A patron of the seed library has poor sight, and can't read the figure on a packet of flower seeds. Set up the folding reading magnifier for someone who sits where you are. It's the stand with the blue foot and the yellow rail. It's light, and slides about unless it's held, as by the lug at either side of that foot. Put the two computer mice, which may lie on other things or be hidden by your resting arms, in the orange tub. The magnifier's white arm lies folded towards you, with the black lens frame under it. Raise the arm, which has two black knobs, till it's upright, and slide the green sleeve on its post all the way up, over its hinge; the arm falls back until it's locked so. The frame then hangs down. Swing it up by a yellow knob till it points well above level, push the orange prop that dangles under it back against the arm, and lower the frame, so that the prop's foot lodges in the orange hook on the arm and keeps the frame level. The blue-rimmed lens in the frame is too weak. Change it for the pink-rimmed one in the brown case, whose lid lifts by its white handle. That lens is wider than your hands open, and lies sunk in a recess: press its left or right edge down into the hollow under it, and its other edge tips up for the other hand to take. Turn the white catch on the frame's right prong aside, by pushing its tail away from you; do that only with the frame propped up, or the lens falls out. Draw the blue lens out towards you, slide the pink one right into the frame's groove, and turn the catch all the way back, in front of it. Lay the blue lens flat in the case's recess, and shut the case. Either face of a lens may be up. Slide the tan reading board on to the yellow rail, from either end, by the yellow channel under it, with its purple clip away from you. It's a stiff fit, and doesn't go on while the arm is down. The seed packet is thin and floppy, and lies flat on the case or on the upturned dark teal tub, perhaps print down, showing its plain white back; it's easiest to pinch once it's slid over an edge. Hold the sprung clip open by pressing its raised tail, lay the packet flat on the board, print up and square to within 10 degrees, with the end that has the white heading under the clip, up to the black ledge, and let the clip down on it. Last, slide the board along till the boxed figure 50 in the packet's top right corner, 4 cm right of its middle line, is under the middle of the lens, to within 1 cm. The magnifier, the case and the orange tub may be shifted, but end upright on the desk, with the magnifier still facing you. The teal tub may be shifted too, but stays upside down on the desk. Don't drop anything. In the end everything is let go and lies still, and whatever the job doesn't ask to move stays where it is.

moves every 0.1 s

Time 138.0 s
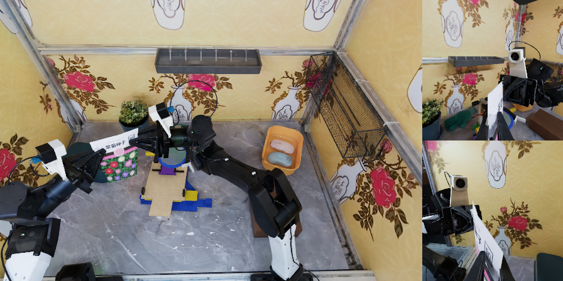C550 R446632358405480475473509596013 L433628349562481576577493436009

R501499499500499500492
R501499499500499500493
R501499499500499500494
R501499498500499500495
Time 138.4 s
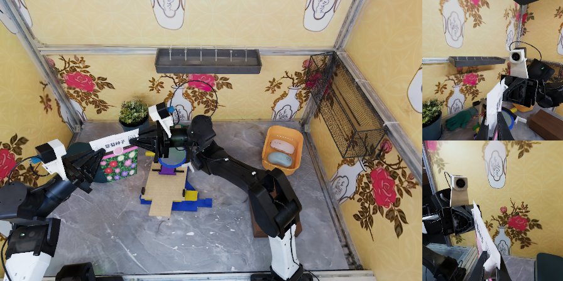C550 R446632358405480475473509596010 L432628349562481577577493436009

R501499498500500500495
R501499499500500500504
R501499499
R501499499
R500499498
R500499499
R501499499
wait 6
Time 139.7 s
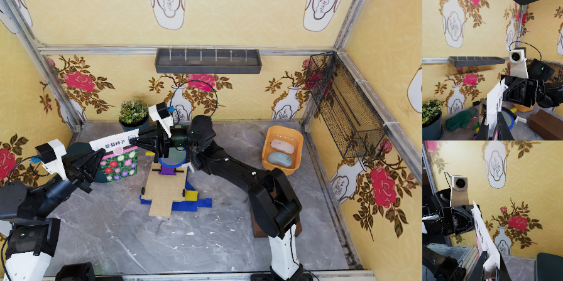C550 R447632358405480475473509596010 L433628349562481577577493436009

L501500500500501500532
L501500500500501500532
L499500501500499499520
L497500502
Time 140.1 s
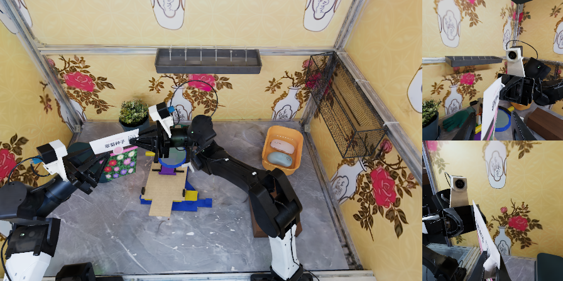C550 R447632358405480475473509596009 L434628348564482575575493434040

L497499503
L497500502
L487503491
L478507480
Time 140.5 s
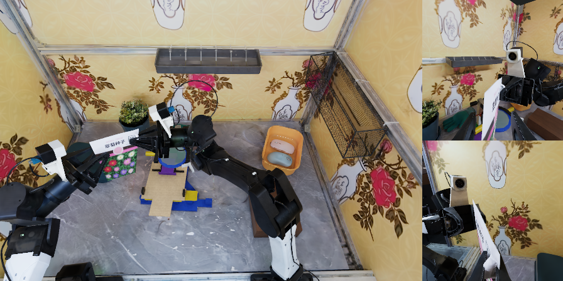C550 R447632358405480475473509596009 L431628347562481576577493436040

R503511490493501498500 L472512471
R507522481486502495500 L477515464498504501500
R505517483487502496500 L492512472497508501500
R504510485488503498500 L501511497494511503500
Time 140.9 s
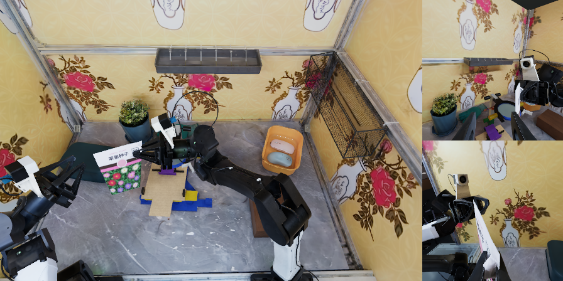C550 R449639352404483477474522594009 L420629340557479580581494441040

R504509488488504499500 L508507516493514506500
R506518485485504497500 L499507534491510507500
R505518482485504497500 L493510543491507508500
R505515481485505498500 L493514543492505509500
